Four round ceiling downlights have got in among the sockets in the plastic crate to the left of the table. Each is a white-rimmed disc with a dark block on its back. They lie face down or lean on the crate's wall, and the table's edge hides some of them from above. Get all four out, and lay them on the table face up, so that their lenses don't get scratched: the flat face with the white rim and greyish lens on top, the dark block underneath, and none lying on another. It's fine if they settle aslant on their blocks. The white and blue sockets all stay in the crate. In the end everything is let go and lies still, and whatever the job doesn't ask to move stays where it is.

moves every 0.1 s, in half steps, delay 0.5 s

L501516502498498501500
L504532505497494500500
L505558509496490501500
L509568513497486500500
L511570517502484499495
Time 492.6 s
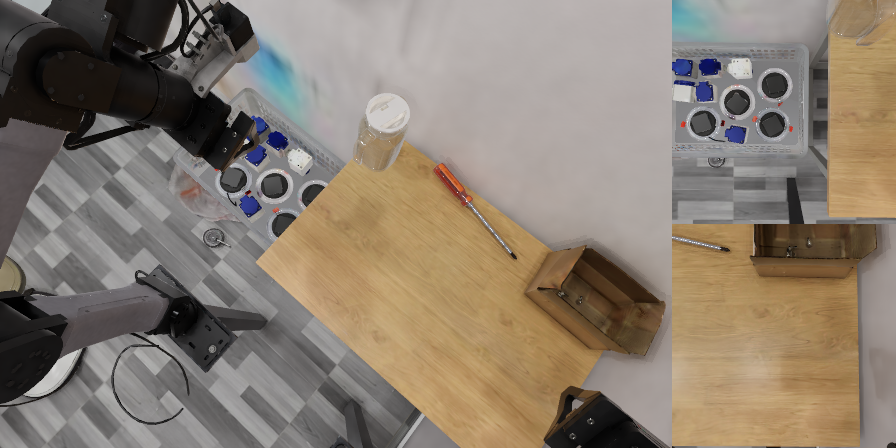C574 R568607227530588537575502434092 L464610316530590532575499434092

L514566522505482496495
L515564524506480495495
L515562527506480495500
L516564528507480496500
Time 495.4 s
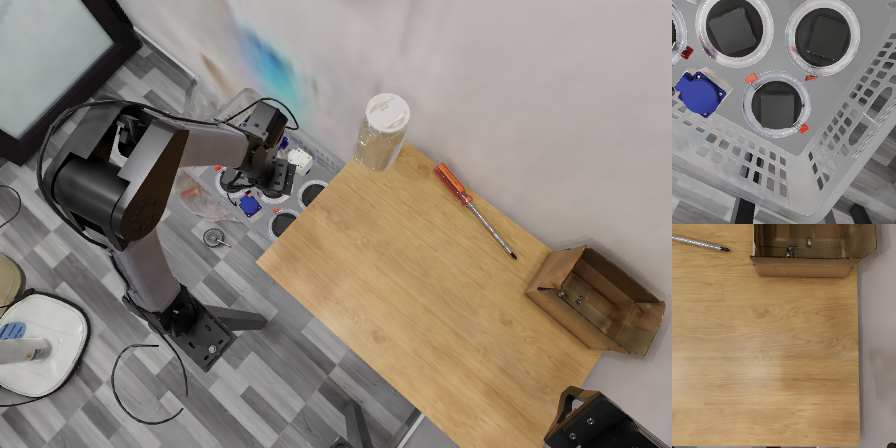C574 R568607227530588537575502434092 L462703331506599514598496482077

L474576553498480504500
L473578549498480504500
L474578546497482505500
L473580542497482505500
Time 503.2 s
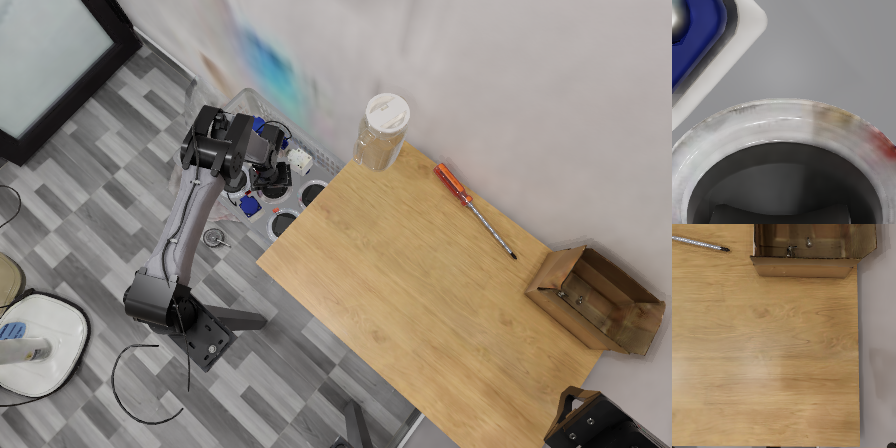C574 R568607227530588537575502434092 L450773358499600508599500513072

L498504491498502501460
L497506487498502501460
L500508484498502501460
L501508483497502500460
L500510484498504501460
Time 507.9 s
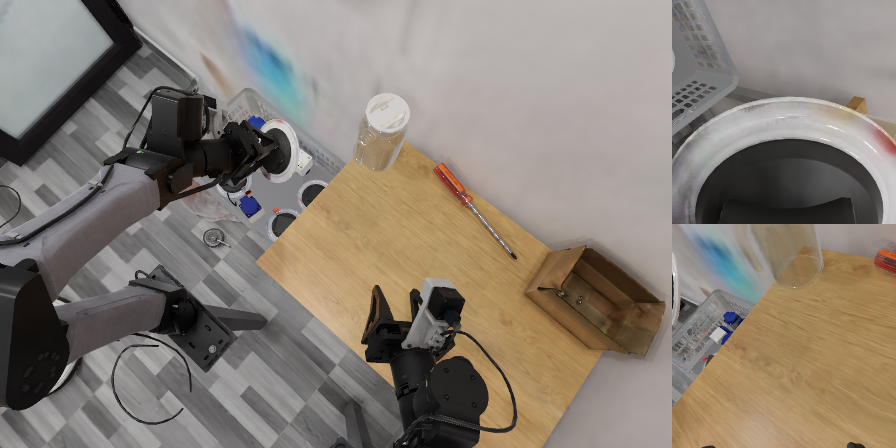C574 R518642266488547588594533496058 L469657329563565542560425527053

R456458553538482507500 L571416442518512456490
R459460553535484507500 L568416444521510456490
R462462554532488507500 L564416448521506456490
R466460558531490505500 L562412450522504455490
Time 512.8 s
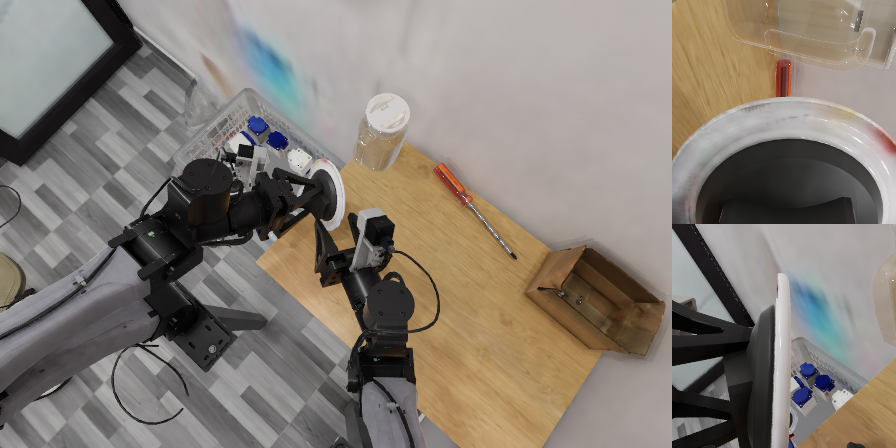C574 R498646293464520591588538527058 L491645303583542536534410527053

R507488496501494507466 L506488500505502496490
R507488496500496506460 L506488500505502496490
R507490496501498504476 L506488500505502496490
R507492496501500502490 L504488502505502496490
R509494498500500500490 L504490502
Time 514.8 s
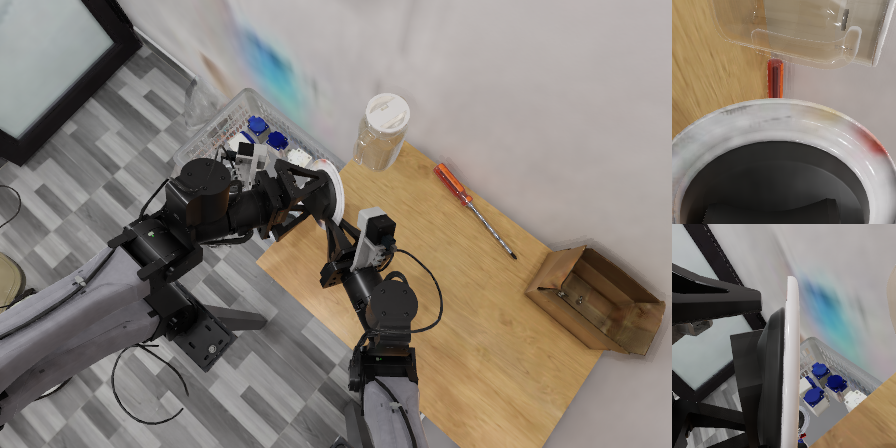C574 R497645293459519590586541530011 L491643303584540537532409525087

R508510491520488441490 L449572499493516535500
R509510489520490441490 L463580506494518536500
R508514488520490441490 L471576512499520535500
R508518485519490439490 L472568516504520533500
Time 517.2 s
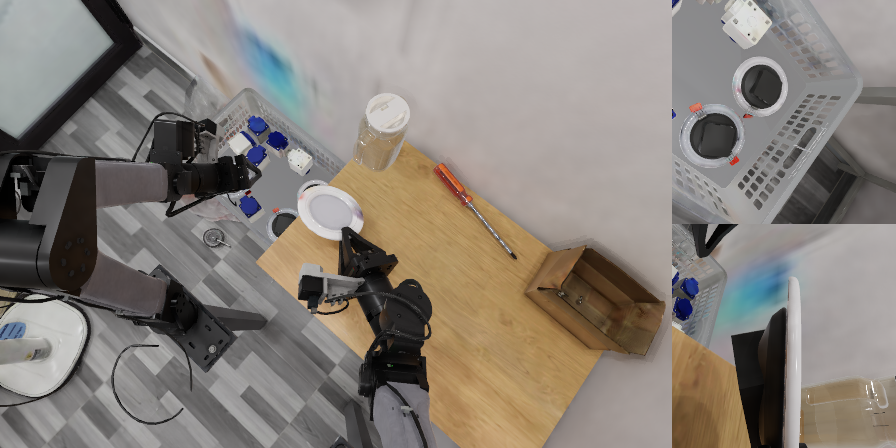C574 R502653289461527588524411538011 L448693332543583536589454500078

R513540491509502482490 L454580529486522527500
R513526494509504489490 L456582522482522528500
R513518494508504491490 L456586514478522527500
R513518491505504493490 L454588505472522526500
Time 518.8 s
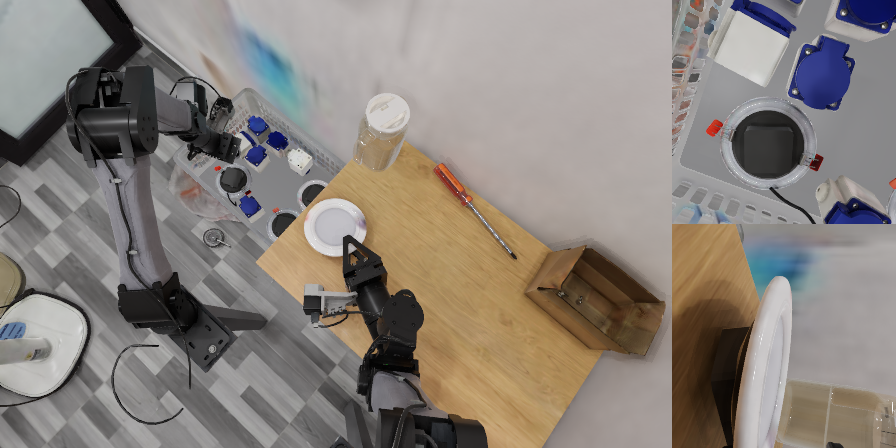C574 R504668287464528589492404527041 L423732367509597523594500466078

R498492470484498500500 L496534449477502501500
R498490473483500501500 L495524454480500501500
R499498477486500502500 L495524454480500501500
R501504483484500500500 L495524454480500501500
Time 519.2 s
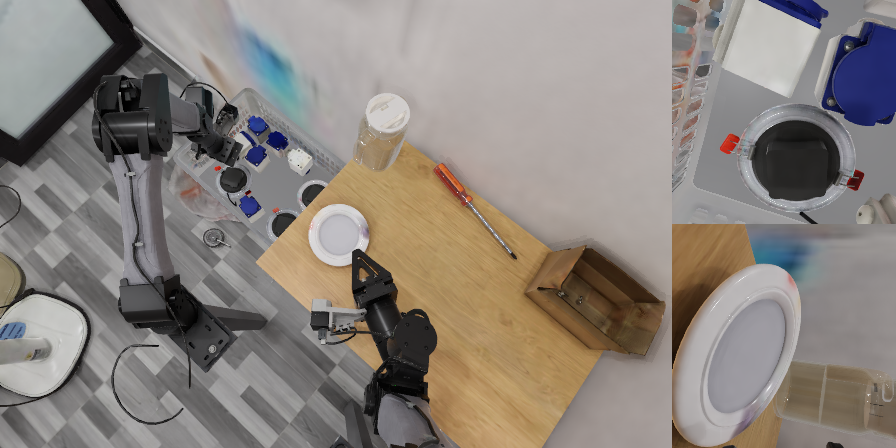C574 R508660281466524591491403522041 L420747369502598517592505460078

R501506486484500500500 L495524454479500500500
R502494487490500501500 L497524453479500500500
R504490489492500499500 L497524453479498500500
R504494489492500499500 L495524454479498500500
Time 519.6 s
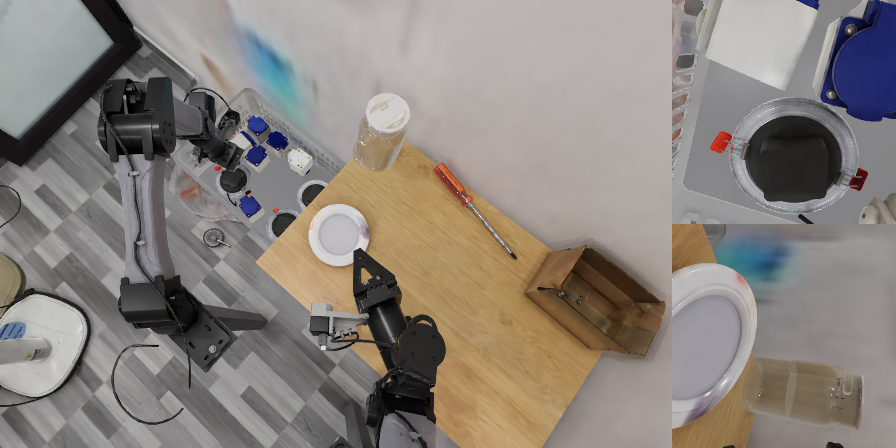C574 R507654279465524591491403522041 L420748368502599516591505459078

R504496489492500499500 L495524454479498500500
R504492489492500499500 L497524453479498500500
R504494489492500499500 L497524453479498500500
R504500489494500500500 L497524453479500500500
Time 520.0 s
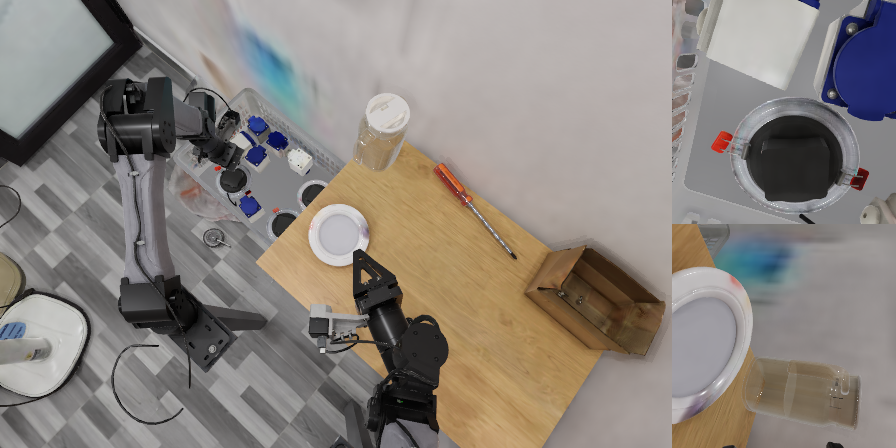C574 R507653278465526590491403524041 L420748368502599516591505459078

R504506489494500500500 L497526453479500500500
R504510489493502501500 L497524453479498500500
R504510489494502500500 L497524453479498500500
R505510490494502500500 L497526453479498500500
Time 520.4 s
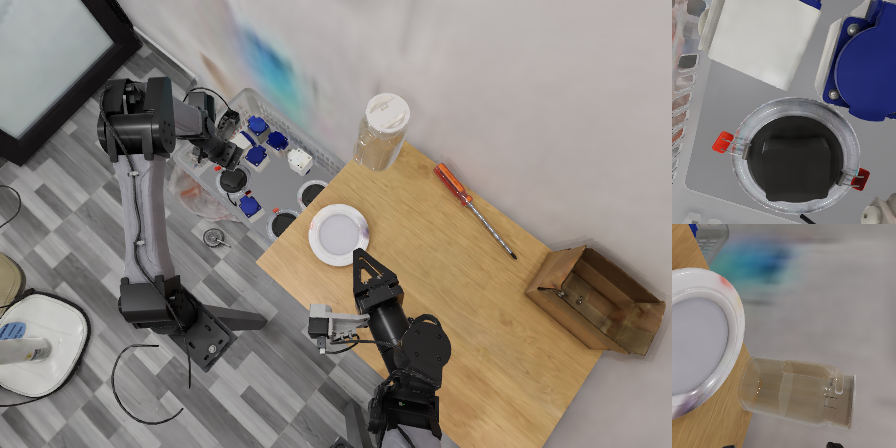C574 R507650278465527590491404525041 L420748368502599517591505459078

R505510490494502500500 L497526453479498500500
R504510489494502500500 L497524453479498500500
R505510490494502500500 L497524453479498500500
R505510490494502500500 L497524453479498500500
R504510489494502500500 L497526453479498500500
R505510490494502500500 L497526453479498500500
R505510490494502500500 L498524454480498501500
R505510490494502500500 L500526450479500500500
R505510490494502500500 L500526450479500500500
R504510489494502500500 L500526450479500500500
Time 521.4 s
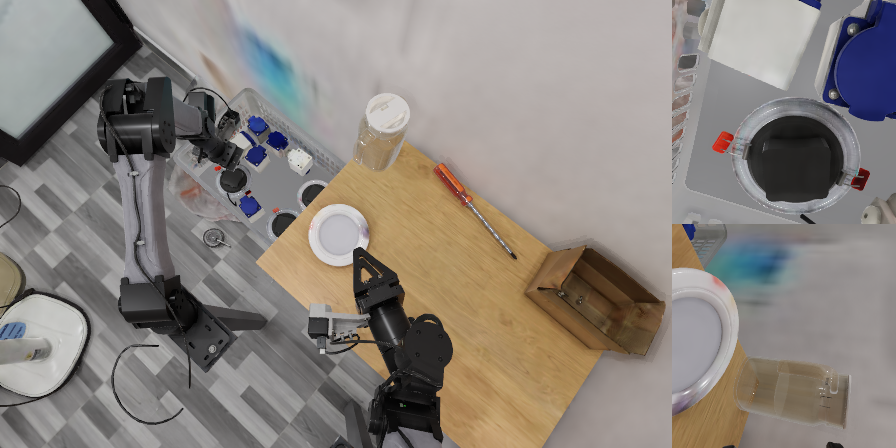C574 R507650278465527590491404525041 L420748368502599516591505459078

R505510490494502500500 L501526452479500500500
R503508492 L501526452479500500500
R503510492 L501522455482500500500
R503508492 L499516462484500500500
R503508492 L499514464484500500500
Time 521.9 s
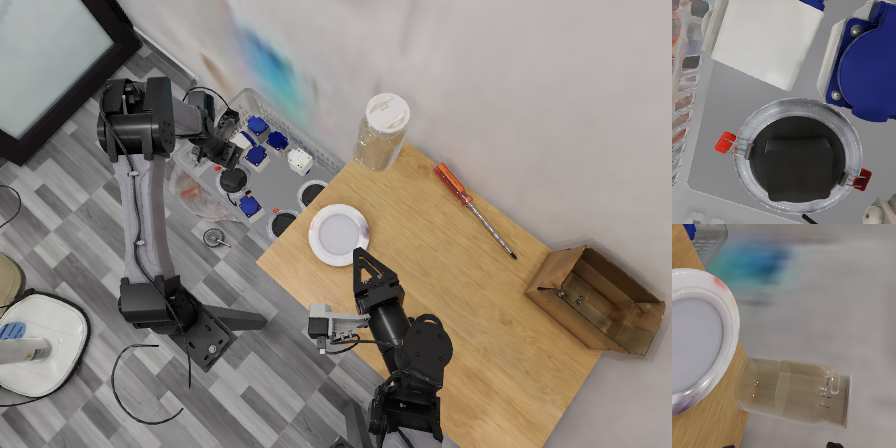C574 R507650278465527589491404526041 L419748368502599516591505459078

R503506492 L499514464484500500500
R502506493 L500514466484500500500
R502506493 L500514466486500502500
R503508495 L498514467487500500500
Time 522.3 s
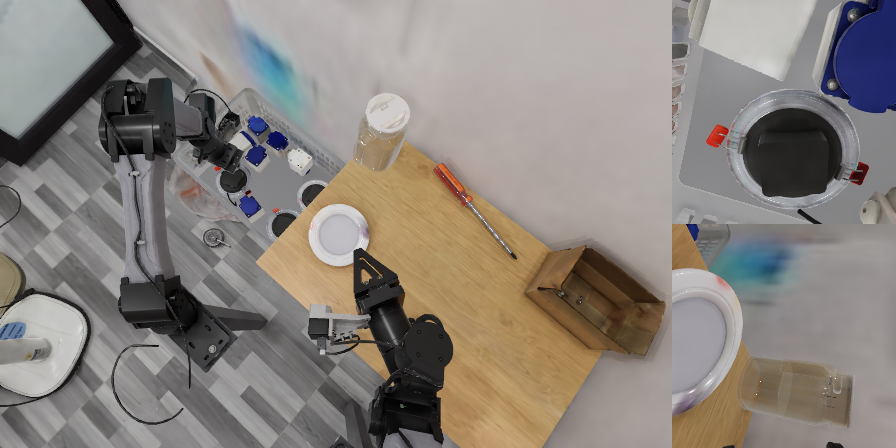C574 R507650278465528589491404527041 L419749367502599514591504459078

R503508495 L500514466487500500500
R503508495 L500514466486500499500
R503508495 L500514466486500499500
R505508493 L500514466486500499500
R503508495 L500514466486500499500
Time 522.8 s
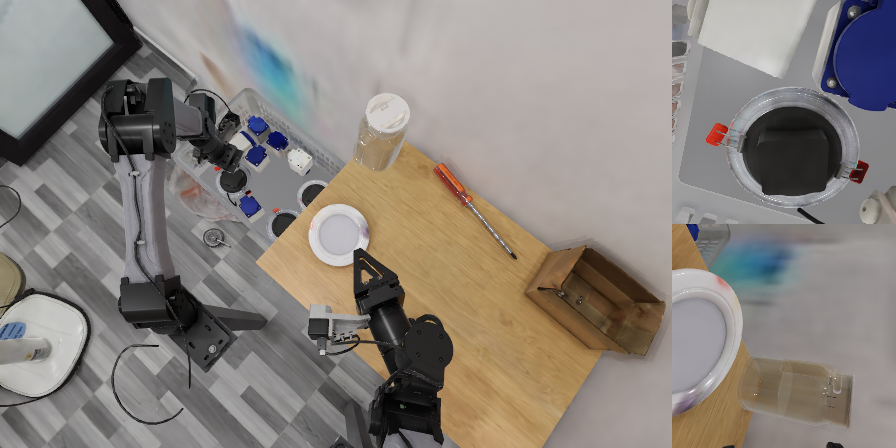C574 R507650278465528589491404527041 L419749366502599513591504459078

R502506493 L501514467487500500500
R500506494 L501514470487500500500
R500504494 L501512476490500501500
R500506494 L500508482493500501500
R500506494 L500504487
R500506494 L501504489
R500506494 L501504489
R500506494 L501504489
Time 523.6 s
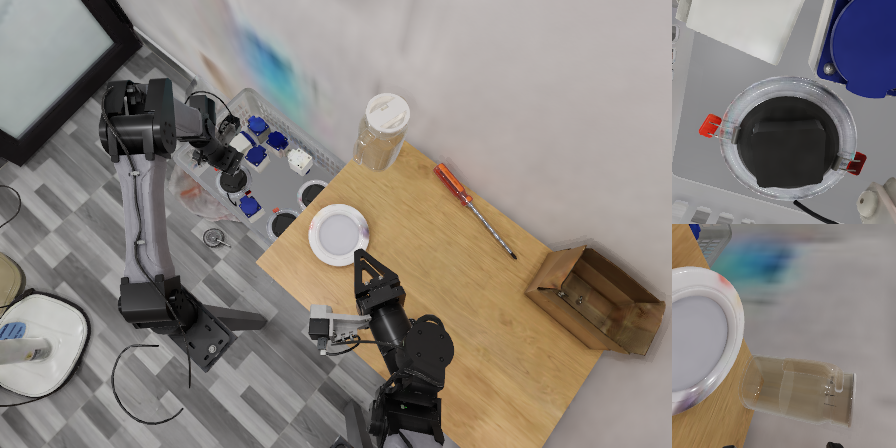C574 R508650278465528589491404527041 L419750364502599510591502459078

R500506494 L501504489
R500508494 L501504489
R502508496 L501504489
R502508496 L501504492
R500506497 L502504493
R500506497 L500504494
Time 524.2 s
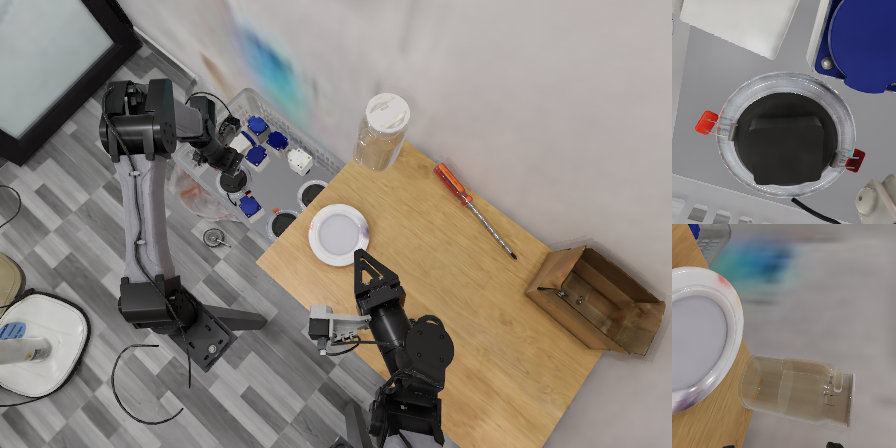C574 R508650278465528589491404527041 L419751364502600510591502459078

R500506497 L502502496
R500506497 L502502496
R502506499 L500518497
R502506499 L500532500
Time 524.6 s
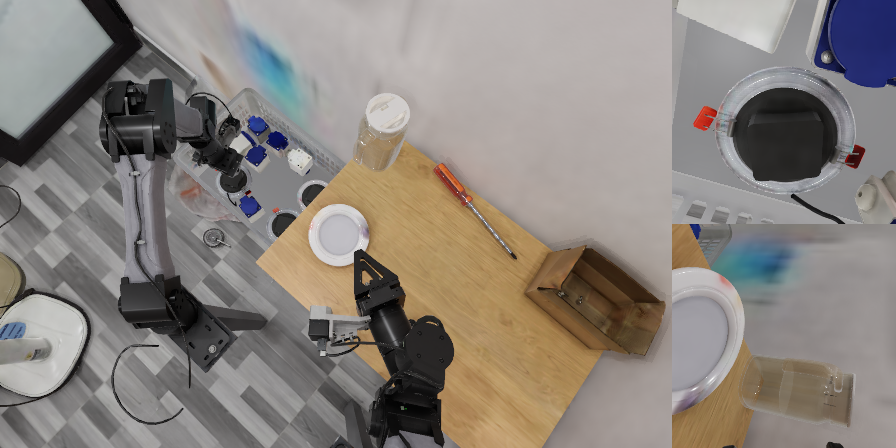C574 R508650277465528589491404527041 L419751363502600509591502459078

R502504499 L500558503
R502504499 L500572506
R502504499 L501576510
R502504499 L500574513
R502504499 L500556516
L499544517
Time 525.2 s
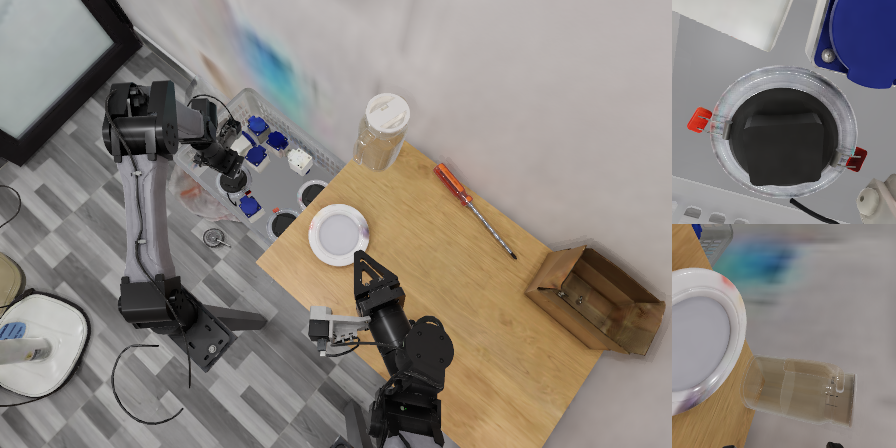C574 R507650277465529589491404527041 L419755362502600507591501459078

L499532517
L500530518
L500518513
L501510507
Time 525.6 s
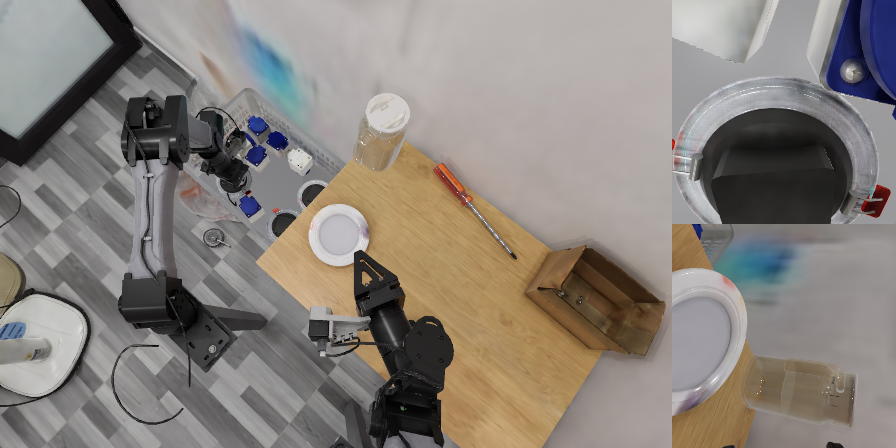C574 R507650277465529589491404527041 L419767362502600505591501459078

L501504502502500499490
L501504502502500499490
L501504502502500499494
L502500499
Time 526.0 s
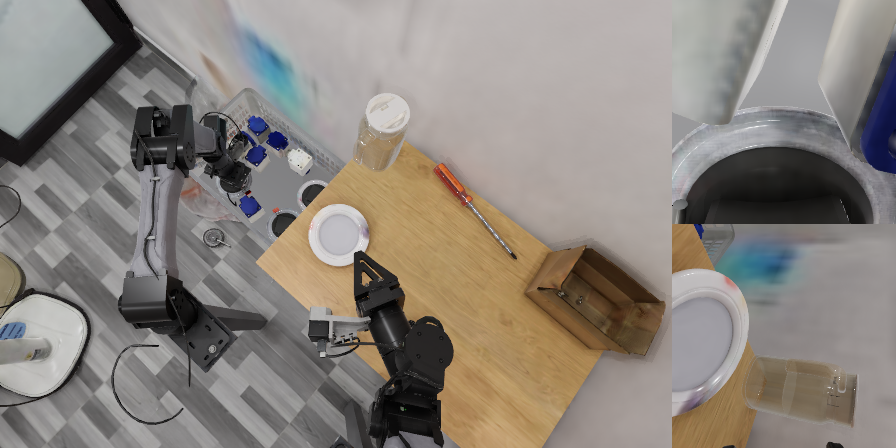C574 R507651277465529589491404528041 L419773364502600507591501459078

hold
hold
L502500499502500499460
L502500499502500499460
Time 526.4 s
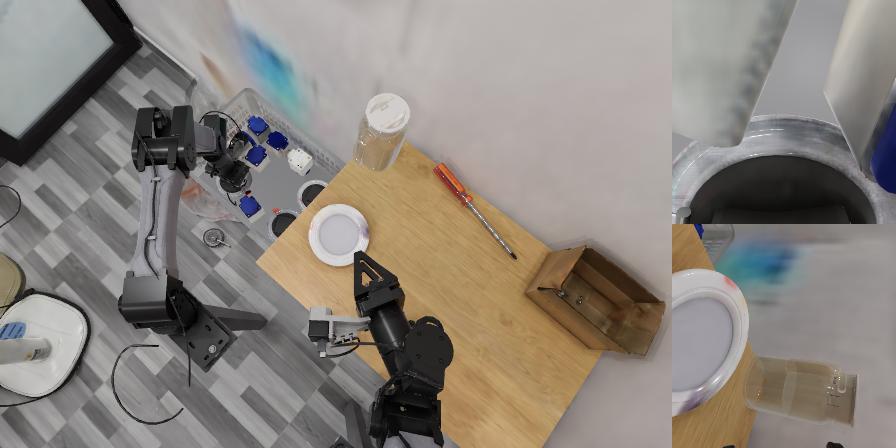C574 R507651277465529589491404528041 L419773364501600507591502459069

L501502492500500500460
L502502490499500498460
L502504490499500498460
L499490493
L496478498
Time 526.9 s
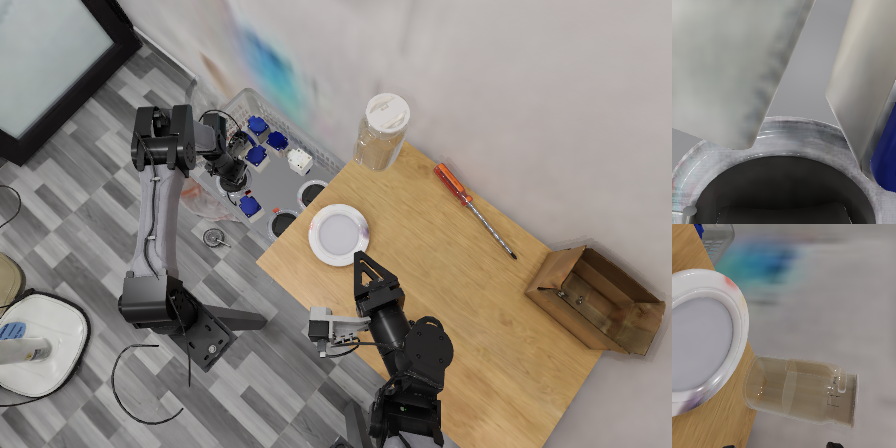C574 R507651277465529589491404528041 L419772365501600508591502459054

L491454502
L488432510
L489404518
L492378531506498498490
L501368523505492493490
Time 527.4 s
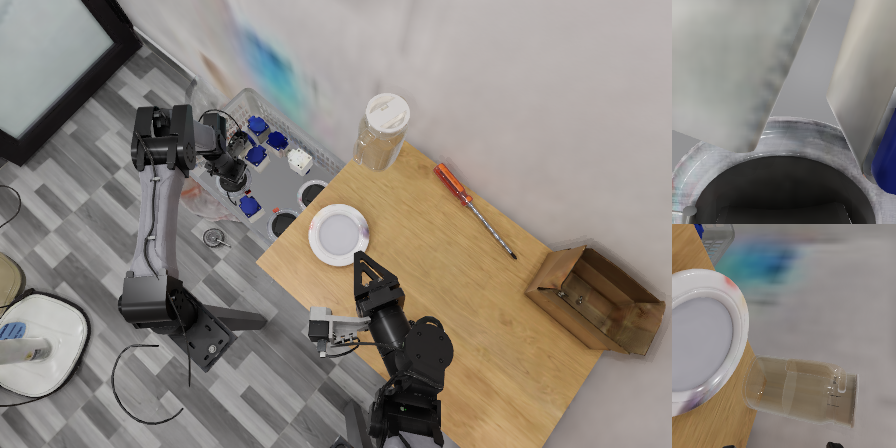C574 R507651277465529589491404528041 L419773365502600508591502459054

L511368517507488489490
R500500500497502505500 L525378508507484484490
R497498500495504512500 L537386497506480476490
R496496501493508522500 L547390494508478472490
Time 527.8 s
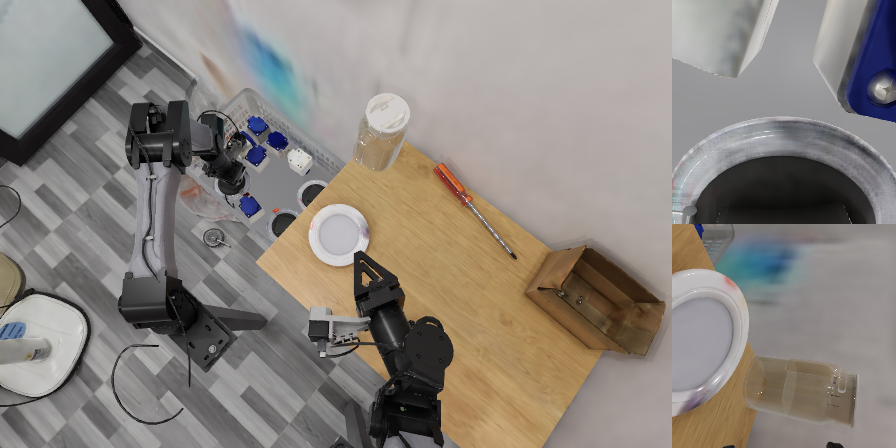C574 R507651277465529589491404528041 L419768362502600505591500459054

R493494501492512531500 L552390493508476469490
R493490501490514537506 L554390493508476469490
R488486502490516540506 L556390495508474469490
R487478503492516543506 L557390496510474468490
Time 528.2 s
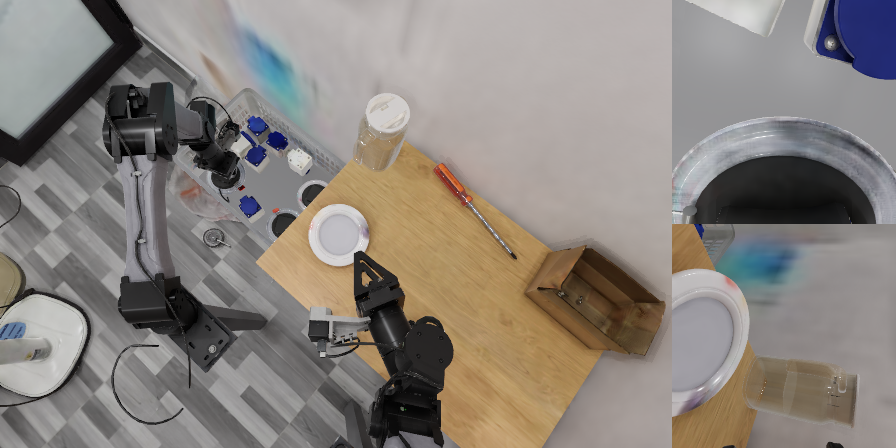C574 R507651277465529589492404528041 L419753360504600505593498462054

R487480503492516543500 L560390496511474467490
R487482503491516545500 L563388497511476467490
R488480505492516546500 L564388501513476466490
R488476505494518545500 L566386504514476464490
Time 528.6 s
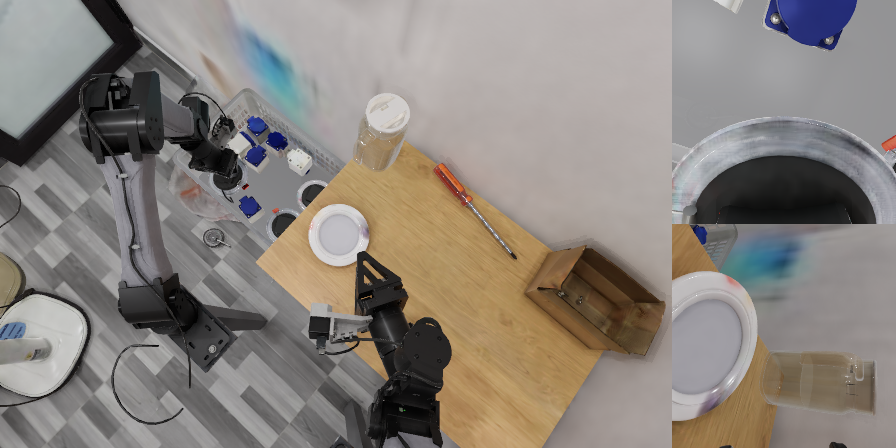C574 R508652277467531589505406534045 L424740355514599505595488473054

R488476505494518545500 L566386504514476464490
R488476505495518546505 L568386503514476464490
R488476505495518546505 L568386503514478464490
R491478505495516546500 L568386500514478464490
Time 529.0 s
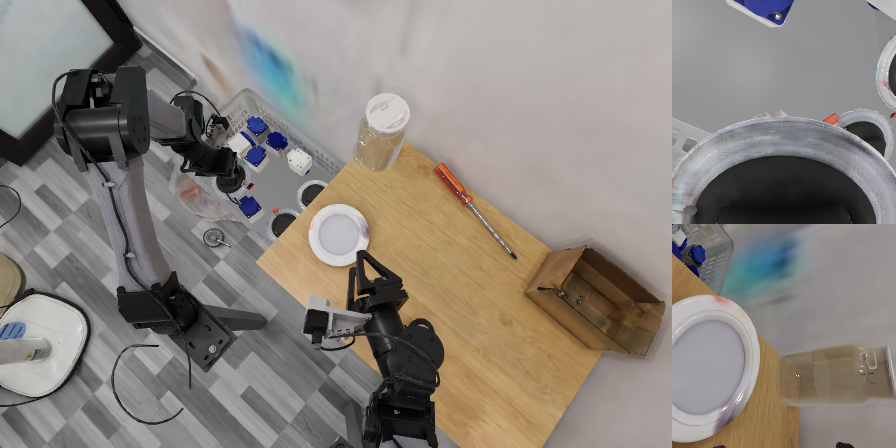C574 R506651277469531590527412539049 L430727348525597506596476486054

R490472506498516547500 L567386498514478464490
R490470506499516545500 L567388495513478463490
R487468506499516545500 L569388494512478461490
R487466506502518546500 L570390493512480461490
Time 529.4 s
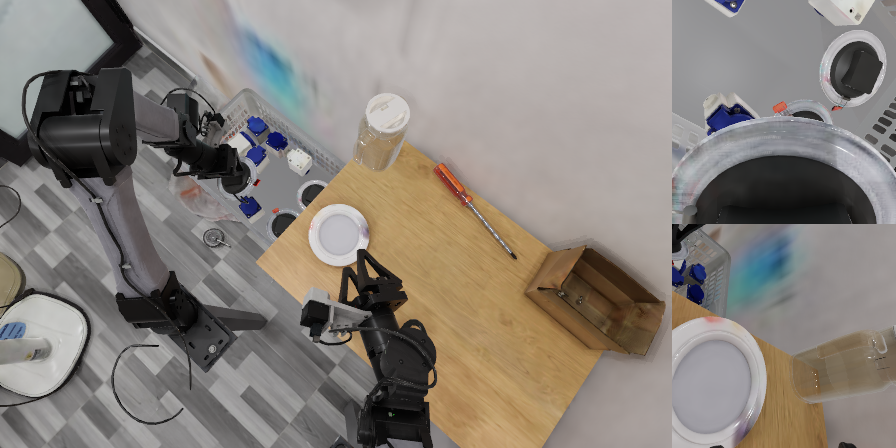C574 R505651277470530591545421541052 L436716344534594510594467496054

R488466508502518546500 L570390490510480463490
R490468506500518547500 L571390487509482461490
R491466508502518546500 L571390484506482461490
R491464508503516547500 L570392480506484461490
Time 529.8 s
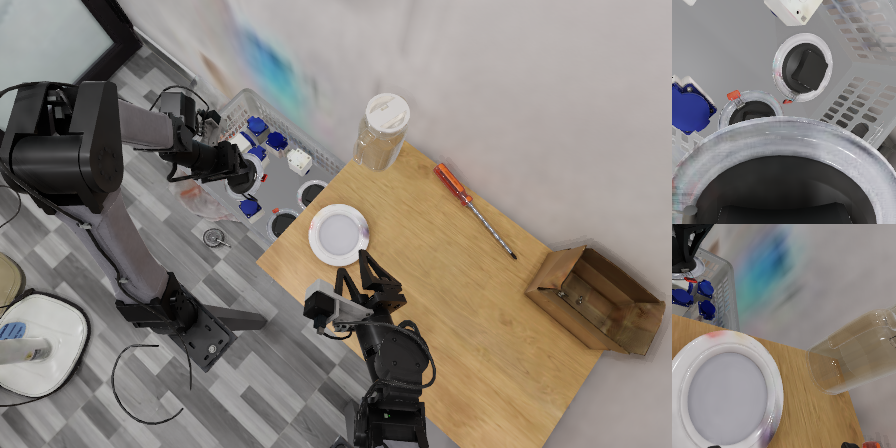C574 R504651277472531591565436541053 L443702339543589516589455508054

R491464508503516547500 L571394476503484461490
R491464508503516547500 L570396472500486460490
R488464508503516547500 L569398473500488460490
R488462508505516546500 L566400470500490460490
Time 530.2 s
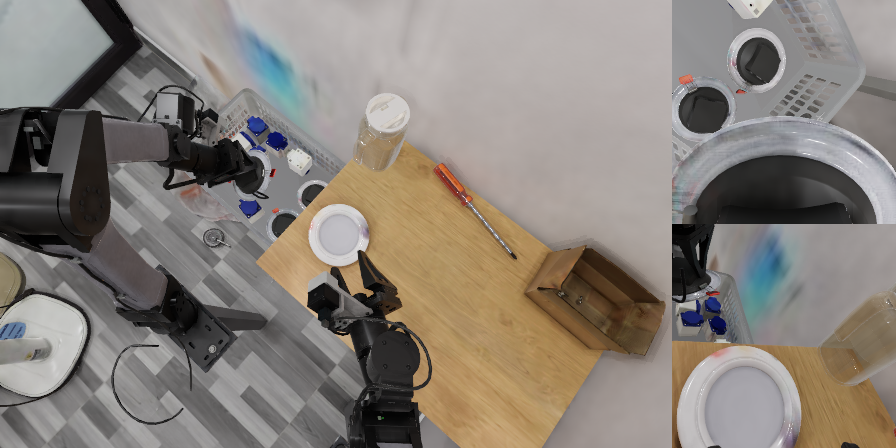C574 R503650277474530592579452538053 L451690334552583521582445517054

R490462506506516547500 L567402464498492460490
R491462508506516547500 L567404461496494459490
R490462506506516547500 L567404461495496460490
R491460508506516547500 L567406459493498458490
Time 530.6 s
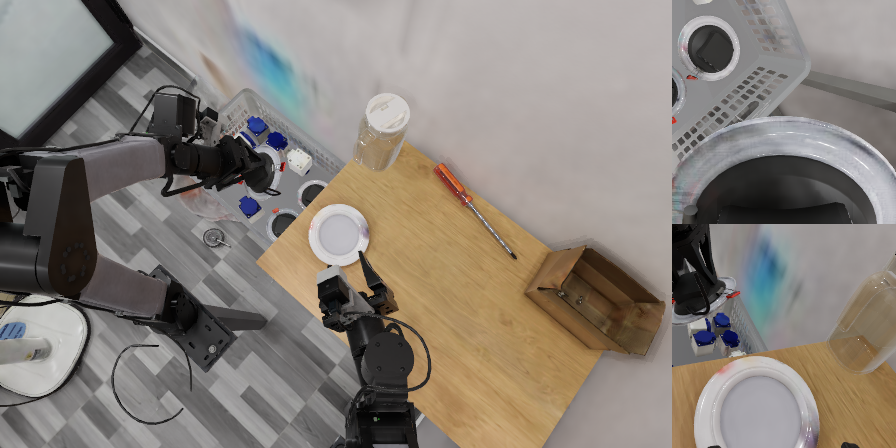C574 R502650277476529592589468533053 L458679331558577525574437523054

R490460506506516547500 L567408456492500460490
R491460508507516549500 L568408453492500460490
R489460509507516549500 L568408453492502460490
R492460512509516545500 L568406453492502460490
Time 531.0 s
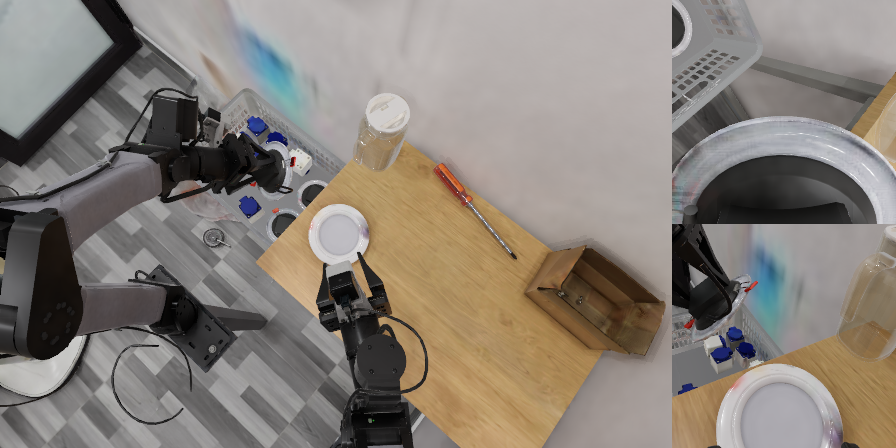C574 R501649277478528593596491526053 L466667326567569528562427529054

R492462515509516542500 L567404456493504458490
R493464522510514536500 L567402459495504457490
R493466529510514533500 L567398461496504456490
R494472542511512528500 L567394461496504456490
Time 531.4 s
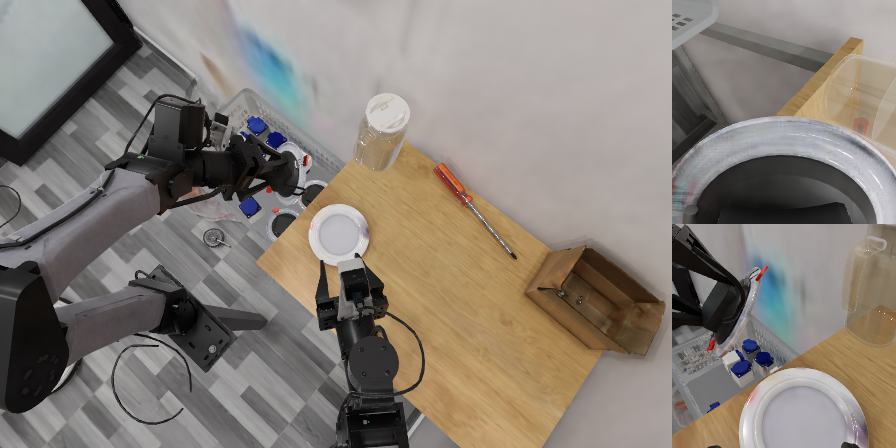C574 R500648277479527594598509519053 L474659320574562526553422534054

R493468556512510524500 L568392460499506456490
R490460566516510518500 L550408473503506463490
R489454570519508516500 L531428487508504469490
R489456570519506510500 L516444497512502477490
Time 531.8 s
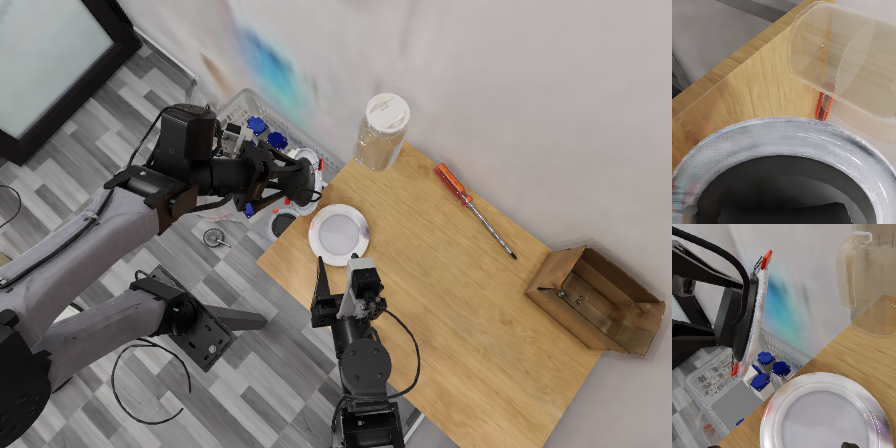C574 R499647278482525595596526511053 L482651313581555522543420542054

R490462569519506507500 L513448497514504480490
R492462552518504506500 L512446498516506481490
R491462536516502507500 L509458495511506485490
R491460523515502505500 L509470492508506488490
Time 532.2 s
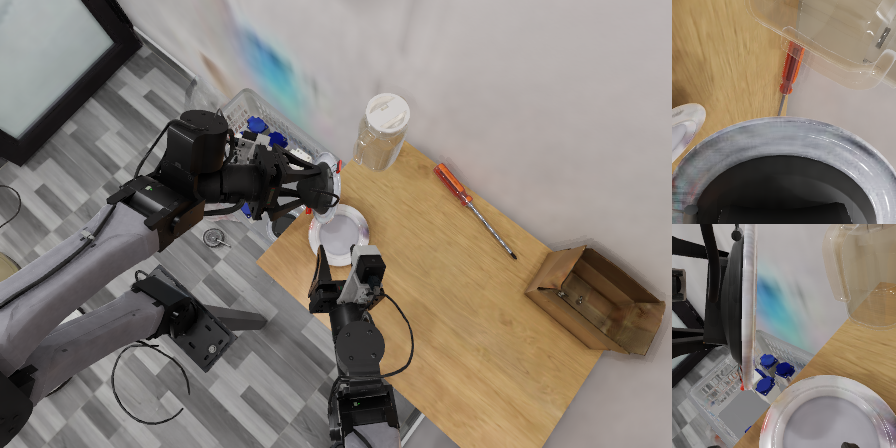C574 R499649283485526595594534506053 L490644308587546518533419547054

R490462522515502505500 L509478489503506492490
R490462522515500505500 L508484488501506492490
R490462522515500505500 L505490488498506494490
R491464521515500505500 L507490489499506493490
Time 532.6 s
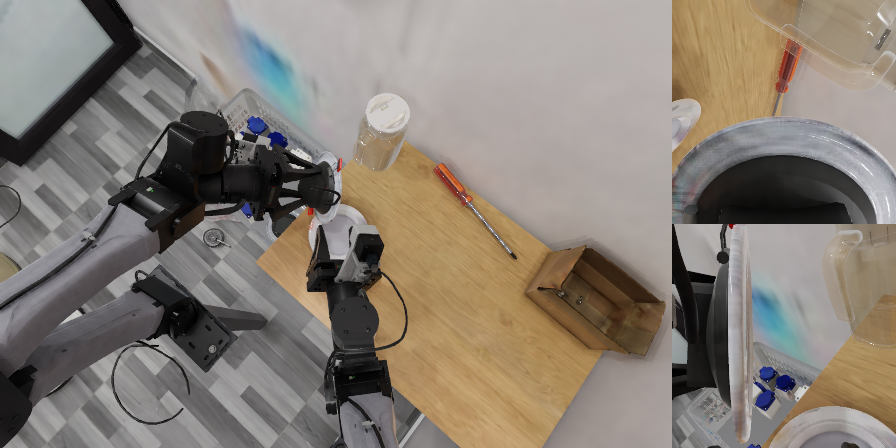C574 R498649290487524596593535504053 L490644308587545518532419550054

R486468520512496505500 L507486489502506493490
R482472518511494507500 L508478491503506492490
R476476518510490505500 L508476491505506490490
R476476518510492505500 L508474494507506489490
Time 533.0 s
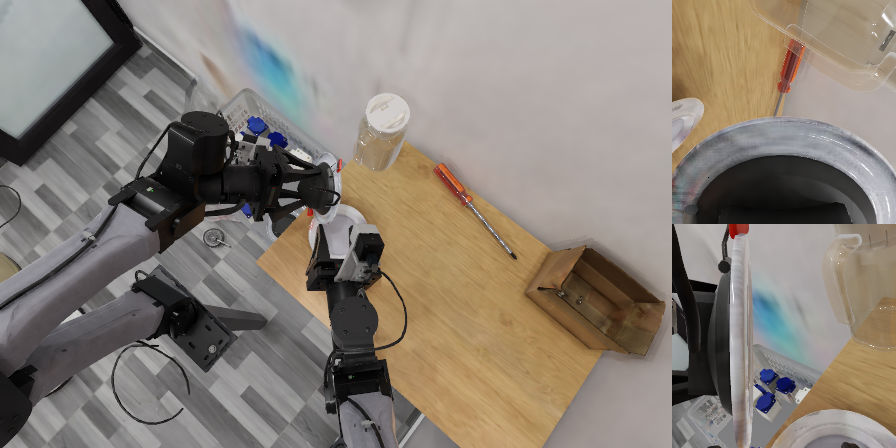C574 R498649290487524596593536503053 L490644307587546518532420551054

R479476518510492505500 L509474495507506489490
R480476517510492505500 L509472495507506489490
R480476517510494505500 L510472494507506489490
R480476517510494505500 L510472494507506489490
